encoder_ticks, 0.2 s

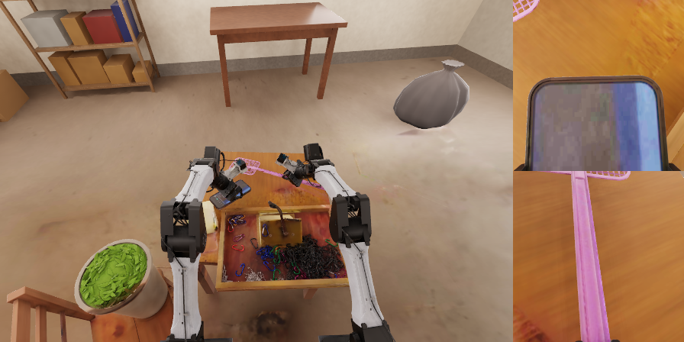R joints 5 150 132 -36 -30 -49, 622 -87 67, 47 54 -70, 85 -50 18, 17. L joints -3 134 117 -54 24 44, 527 134 92, 28 -42 -86, -79 -61 4, 79. Camera -48 47 827, 68 -1 -73, -2 -100 -1
2107,3754,3553,1642,1709,1493,17,2012,3573,3383,1436,2326,2553,79

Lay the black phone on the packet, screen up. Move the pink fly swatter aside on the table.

2083,3708,3464,1730,1747,1539,0,2040,3460,3180,1639,2282,2425,60
